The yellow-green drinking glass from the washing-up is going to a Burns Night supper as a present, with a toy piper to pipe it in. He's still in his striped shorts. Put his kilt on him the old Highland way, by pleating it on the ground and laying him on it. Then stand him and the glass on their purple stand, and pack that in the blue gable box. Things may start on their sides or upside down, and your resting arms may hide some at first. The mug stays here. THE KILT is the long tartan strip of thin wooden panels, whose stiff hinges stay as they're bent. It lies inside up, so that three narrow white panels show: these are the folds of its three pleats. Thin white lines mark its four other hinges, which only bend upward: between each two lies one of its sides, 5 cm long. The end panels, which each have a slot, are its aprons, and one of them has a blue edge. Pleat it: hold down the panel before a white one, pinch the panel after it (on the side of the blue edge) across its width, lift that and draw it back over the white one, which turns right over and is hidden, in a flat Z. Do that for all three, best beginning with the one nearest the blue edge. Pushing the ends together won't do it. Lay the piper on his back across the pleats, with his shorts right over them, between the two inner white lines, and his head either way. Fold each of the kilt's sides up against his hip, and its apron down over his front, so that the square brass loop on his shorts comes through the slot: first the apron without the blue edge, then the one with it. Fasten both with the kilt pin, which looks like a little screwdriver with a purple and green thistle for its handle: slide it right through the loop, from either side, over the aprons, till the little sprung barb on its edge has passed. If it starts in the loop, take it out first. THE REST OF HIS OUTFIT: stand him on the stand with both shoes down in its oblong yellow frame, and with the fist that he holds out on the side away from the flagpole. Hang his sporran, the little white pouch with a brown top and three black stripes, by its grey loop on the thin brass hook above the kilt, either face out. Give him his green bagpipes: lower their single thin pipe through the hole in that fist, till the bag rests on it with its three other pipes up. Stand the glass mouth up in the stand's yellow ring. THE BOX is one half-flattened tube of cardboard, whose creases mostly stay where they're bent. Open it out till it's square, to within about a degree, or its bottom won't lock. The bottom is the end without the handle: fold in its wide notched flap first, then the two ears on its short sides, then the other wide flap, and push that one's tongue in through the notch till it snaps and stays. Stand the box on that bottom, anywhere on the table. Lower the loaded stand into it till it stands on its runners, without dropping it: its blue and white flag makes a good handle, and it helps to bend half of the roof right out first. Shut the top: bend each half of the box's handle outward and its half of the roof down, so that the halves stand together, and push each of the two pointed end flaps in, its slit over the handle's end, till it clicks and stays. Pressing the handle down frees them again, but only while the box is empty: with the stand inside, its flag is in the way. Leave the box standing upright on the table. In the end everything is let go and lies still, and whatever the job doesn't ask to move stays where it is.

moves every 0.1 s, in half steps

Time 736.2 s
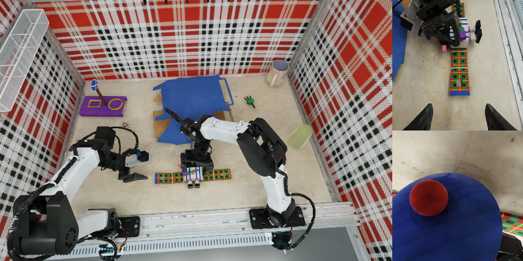C558 R496709324477586453597526500088 L454689322570571504506500400065

R504506500500500498511
hold
hold
hold
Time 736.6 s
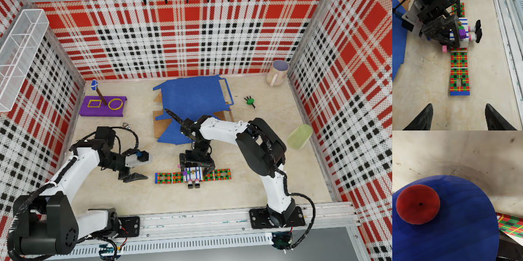C558 R497709324478586453597525501093 L454689322570571504506500400065

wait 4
R507480512
R515462523502500496500
R514442527
R510428535504498500500
R510428531
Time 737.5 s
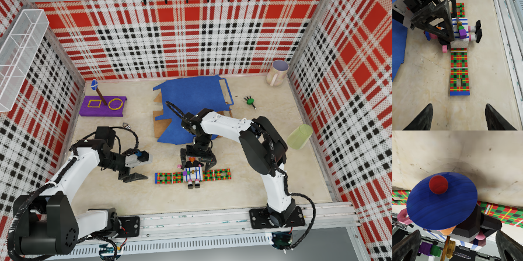C558 R498703328479586454597524501093 L454689322570571504506500400065

R514430525
R507436514503506514500
R498440506504514528500
R496440496509520541500
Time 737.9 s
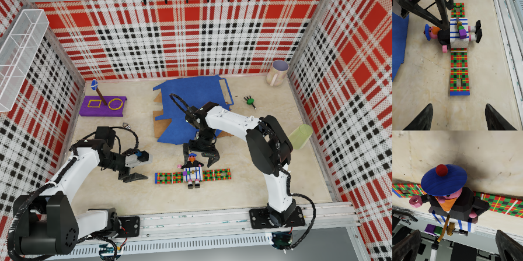C558 R501698329475585454596527498093 L454689322570571504506500400065

R490438495517522551500
R486444501522520558500
R480452507524518560500
R477460511526516562460
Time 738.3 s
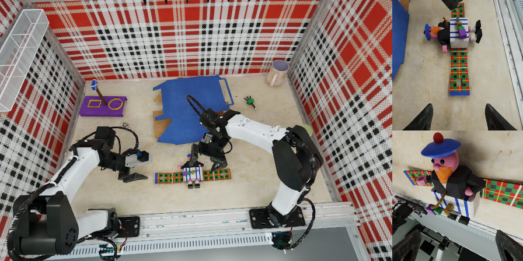C558 R504693325454581463588546491084 L454689322570571504506500400065

R477464513528514564460
R475464514526512560460 L528502500498494508500
R473462518526508558460 L558502502497488518500
R471460520527506554460 L580504503498482526500
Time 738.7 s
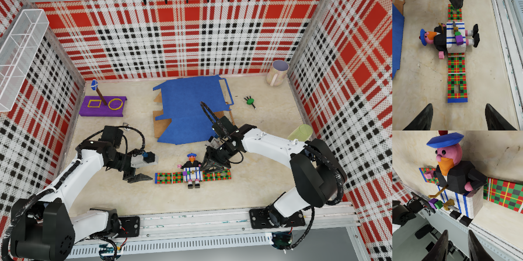C558 R506694322437572472577563490017 L461689320567574502503500400065

R471460522523504546474 L557508512497476524500
R473460520521504543492 L551512523497468524500
R475460520523504544500 L554510531496464526500
R481464513523506546500 L574504529500468526500
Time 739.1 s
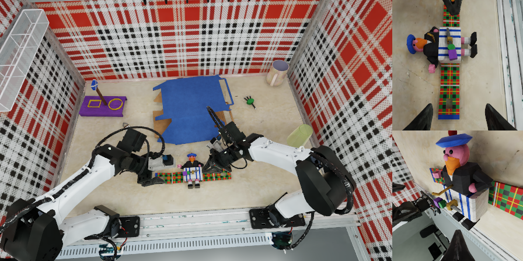C558 R506695321427565478567573491000 L472690317557582501508496400065

R481460515521504541500 L562496536503470520500
R479460517523502544500 L563490544507466520469
R479462519525500544500 L564490542507466522469
R483466515525500542500 L570490536507470522483
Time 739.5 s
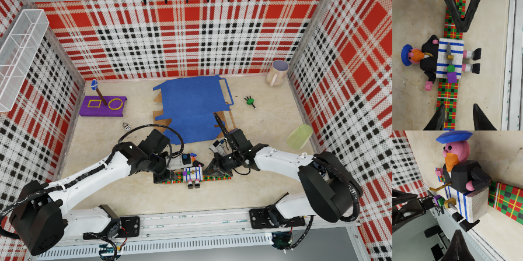C558 R507697320419556482558581493000 L483691318546589504517495402035

R483462515526498540500 L560490536509472519500
R481456521526498536500 L538492532509474515500
R481462519528498538500 L518494527507480510500
R485470515528496538500 L507494522508486506500
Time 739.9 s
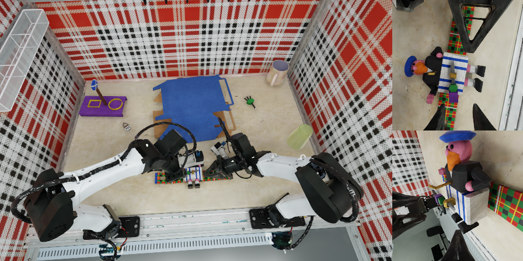C558 R507699319413548486549587497000 L489690320539592508525498403035

R487476513526496536500 L503494520506490502500
R485474515524496534500 L503494518506494500500
R483472517524496534500 L505492518508494500500
R483468517522496529500 L507492518508496500500
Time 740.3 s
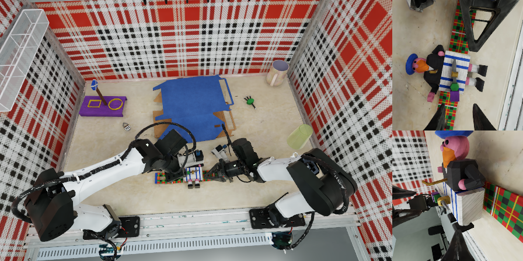C558 R508701318410542487543590499000 L489691320538592508526498404035

R485462517520496525500 L507492516506496498500
R485458519519498521500 L509492513506498496500
R485460521521498517500 L509492513506500496500
R485466523521500511500 L509492513506498496500
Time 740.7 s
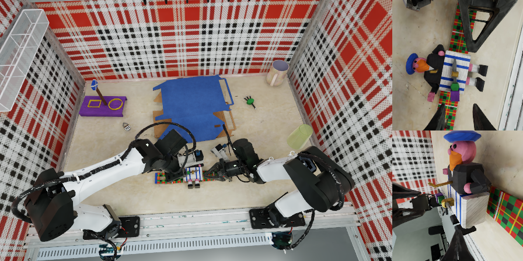C558 R507700319409539488539592502000 L489691320538592508526498404035

R487468521519500511500 L509492513506498496500
R487470521519500511500 L509492513506498496500
R487470521519500511500 L509492513506498496500
R487468521519500511500 L509492513506498496500
R487468521519500511500 L509492513506498496500
R487468521519500511500 L507492512
R487468521517500511500 L505494510
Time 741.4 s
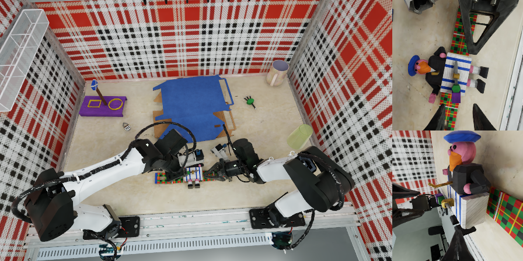C558 R507700320409539489539592503000 L489690321539591509527499404035

R487468521517500511500 L503494508
R487470519517500511500 L504496506
R489470519517498511500 L502496506
R489472519515500511500 L502496506
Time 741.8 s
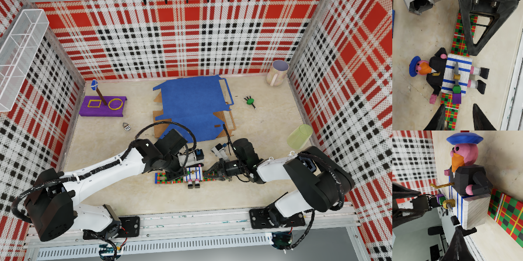C558 R507700320408539489539592504000 L489690321540591510527499404035

R489472517515500509500 L502496506
R489472517515498509500 L502496506
R489472515515498509500 L502496506
R489472517515500509500 L502496506
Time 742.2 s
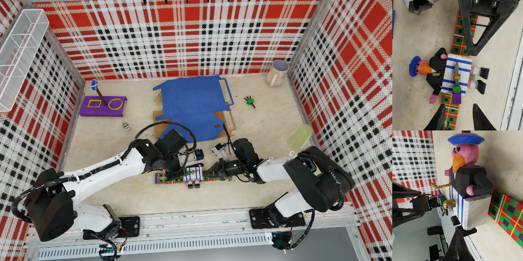C558 R507700320408539489538592504000 L489690321540591510527499404035

R489472515513500509500 L502496506
R489472517513500509500 L502496504
R489472517513500509500 L502496504
R489474517513500509500 L502496504
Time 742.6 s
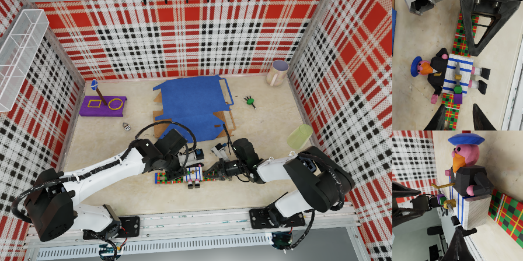C558 R507700320408539489538592504000 L489690322539591511527500404035

R489474515513500509500 L502498502
R489474517513500509500
R489474517513500509500
R489474517513500509500
R474468526519502513500 L502508504498500508500
R460460536525502516500 L504520506495498516500
R456468533521504515500 L504528506493498518500
R460478526515502511500 L496538496491498519500
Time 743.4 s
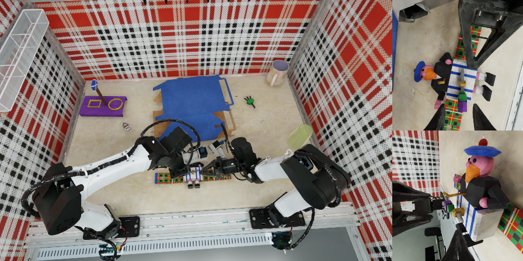C558 R503698322407536492535593510000 L492691324536593511528501404035

R471488520509504509500 L491542491491498513500
R475490516508504506500 L493544492496498508500
R485500511506504504500 L496540494496500506500
R494506506504504502500 L495540492496500506500
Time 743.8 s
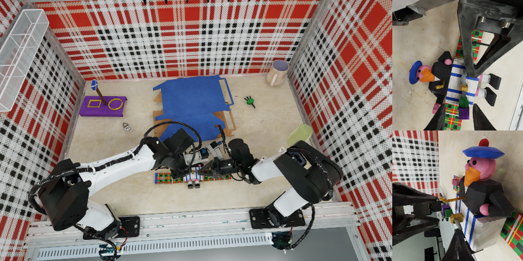C558 R501700322407536492535593510000 L492695324534594510528500404035

R500510502502504502500 L493540490496500506500
R502512500 L491532487496500506500
R502514500500502500500 L489528487496500506500
R500508502 L491524487496500506500
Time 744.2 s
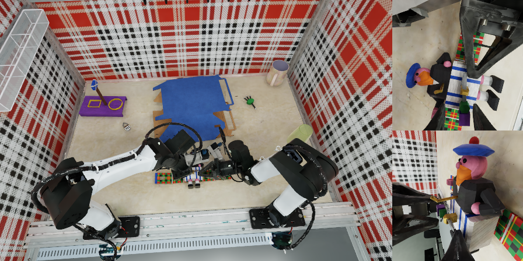C558 R502702322407536493536593510000 L493696325534593511528501404035

R500506502 L489518485494502506500
R500506502 L489514481492504505500
R500506502 L487512481492504505500
R504508498496500498500 L487512481492504505500
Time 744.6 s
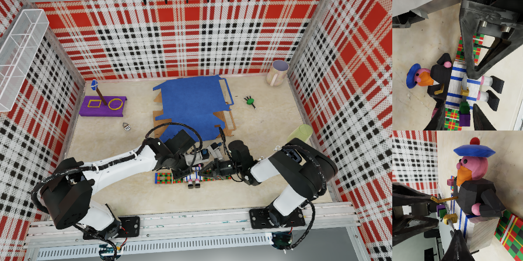C558 R501702322407536493535593510000 L493696325534593511529501404034

R506510494494498496500 L487512481492504505500
R506510492494498496500 L489512483492504505500
R505510490494498496500 L489512483492504503500
R504510492494498496500 L491512483492504503500
R504510492494498496500 L491512483492504503500
R504510492494498496500 L491512483492504503500
R504510492494498496500 L491512483492504503500
R504510492494498496500 L491512483492504503500
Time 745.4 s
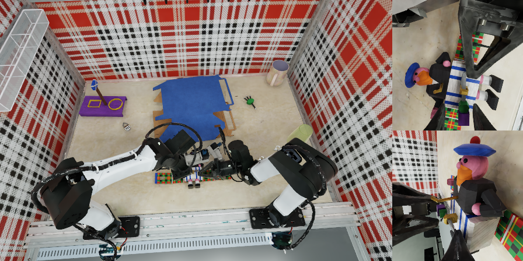C558 R501702322407536492535593510000 L492697324534594510528500404034

R504510492494498496500 L491512485494502504500
R504510492494500496500 L491510487494502504500
R504510492494500496500 L491510491496502504500
R506510494494500496500 L493510492
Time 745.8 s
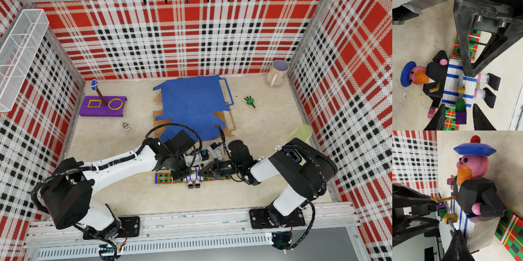C558 R501702322407536492535593510000 L492697323534594508528499404034

R506510494494500496500 L494510494
R506510494494500496500 L494510494
R504510494494500498500 L492510494
R504510494494500498500 L492510494
R504510494 L494510494
R504510494494500496500 L494510494
R504510494 L492510494
R504510494 L492510494
R504510494 L494508494
R504510494 L494510494
R504510494 L494512496502504502500
R504508494 L494514500508506502500
R504508494 L494514500508506502500
R504508496 L496508502508504500500
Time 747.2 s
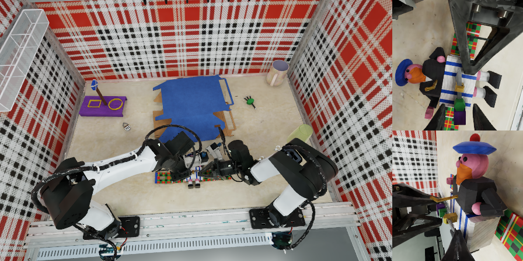C558 R502702322407536492536593510000 L491698323533594508526499403034

R504508496 L500502502504502500500
R504508496 L500498500500500500500
R504508494 L498498498500498500465
R504508496 L498498498500500500465
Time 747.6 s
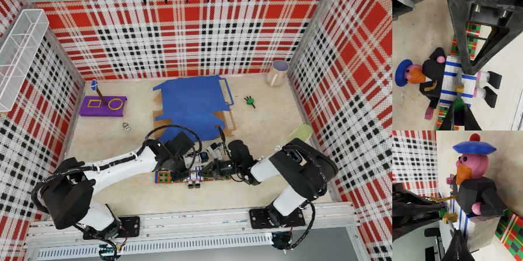C558 R502702322407536492536593509000 L491698323533594508526499403013

R504508496 L498498500500500500487
R504508496 L498498498500500500488
R504508496 L498500498500500500488
R502508496 L498500498500500500488
R502508496 L498498500
R502508496 L498498500
R504508496
R504508496
R504508498
R504508498
R504508496
R502508496
R502508496
R504508498
R504508498
R504508498
R504508496
R504508498
R504508498
R502508496
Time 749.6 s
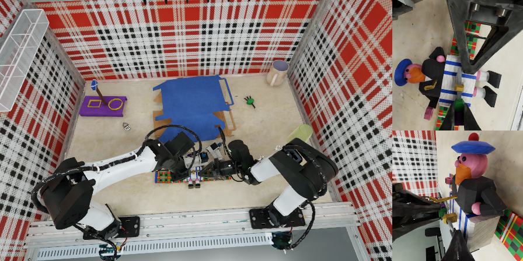C558 R502702322407536491536593509000 L491698322533594508526499403012

R502508496
R504508498
R504508498
R504508498 L504500500496508498490
R502508498 L506498502492516498490
R504508498 L508498502490522495490
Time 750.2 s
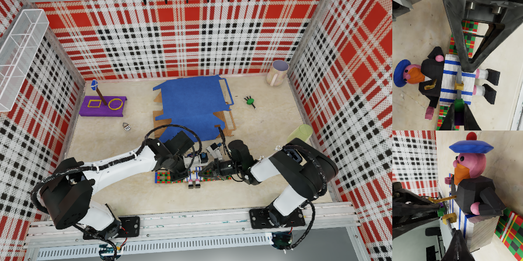C558 R502702321407536491536593509000 L491698322533594505522498402012

R504508500 L510502505488524495490
R504508500 L510504507488524495490
R504508500 L510504505488526495490
R502508500 L498508498490518495490
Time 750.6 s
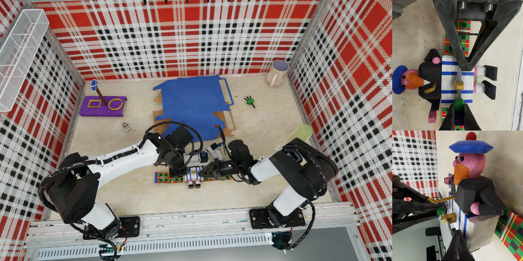C558 R502702321407536491536593508000 L491698323534594497511493401012

R502508500 L487510489492512498490
R502506500 L483510489492508498490
R502508500 L479510489494504498490
R502508500 L477508487494502500490
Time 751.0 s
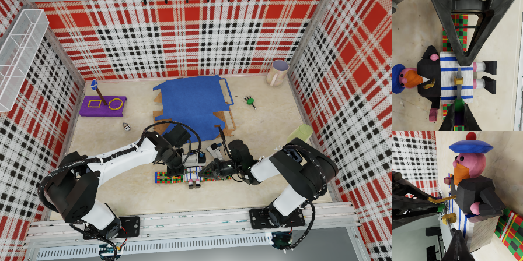C558 R502702321407536491536593508000 L489698323535594495507492401012

R502508500 L477508487
R502506500 L477508489
R502506500 L475508488
R502506500 L475508488494500500490
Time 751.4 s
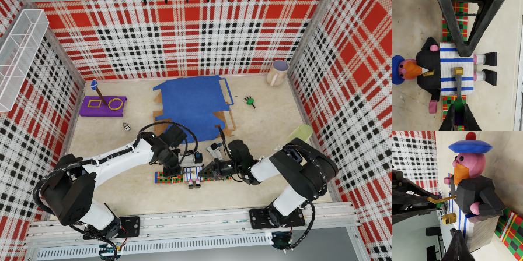C558 R502702321407536491536593508000 L486698323534594495507492401012

R502506500 L475506488
R502506500 L477506489
R502506500 L479506489
R502506498 L481506491
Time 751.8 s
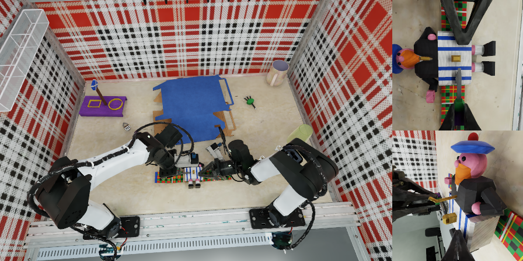C558 R502702322407537491536593508000 L482698322534594495507492401012

R502506498 L487506491
R502506498 L491506491
R502506498 L498506498498500498490
R502506498 L502504504
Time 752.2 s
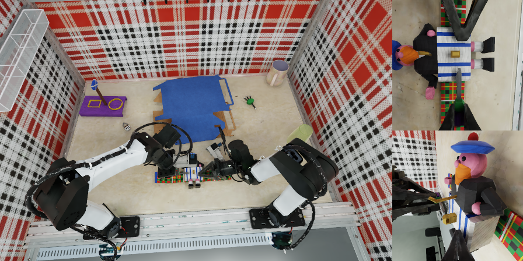C558 R502702322407537491536593508000 L482698322534594495507492401012

R502506498 L504504506500498498490
R502506498 L504504506
R502506498 L504504506
R502506498 L504504506
R502506498 L504504506
R502506498 L504504506
R502506498 L502504504
R502506498 L502504502
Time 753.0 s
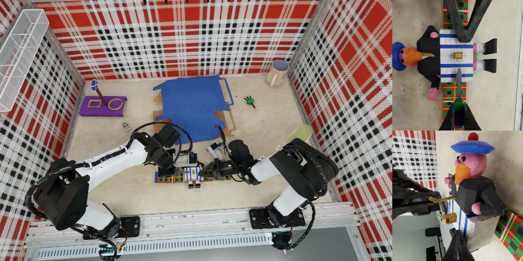C558 R502702322407537491536593508000 L482698323535594496507493400012

R502506498 L500506500
R502506498 L500506498
R502506498 L500506498
R502506498 L500506498
R502506498 L500506496
R502506498 L498506496
R514474493498496502500 L500476502500500500490
R525440490498492504500 L502448506502502496490
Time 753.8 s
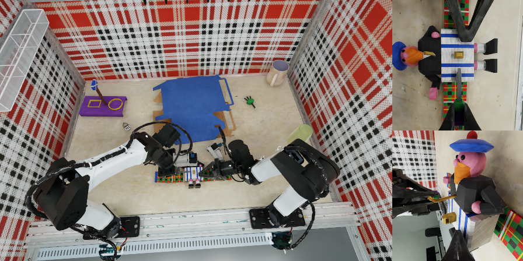C558 R503702321408538491538592506000 L482697323535594496507493400012

R551434491500492504540 L487430521502504498490
R564428500505492512540 L470422534500504498490
R562438502507490514540 L460434530496506502490
R540446498519482515537 L452472531494508502490
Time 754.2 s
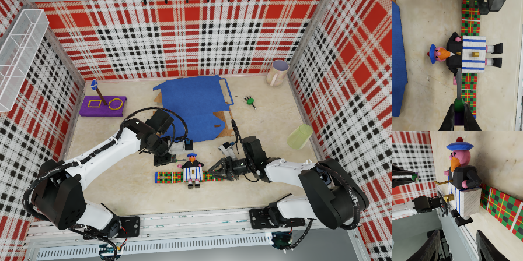C558 R515697321409541492542591501055 L478686331538593500509497400012

R516444497531476516529 L454506535494510502490
R504440502543474517512 L451532543496510502490
R501442514549478515500 L455548541496512502490
R501444522553482515500 L462554536498512500490
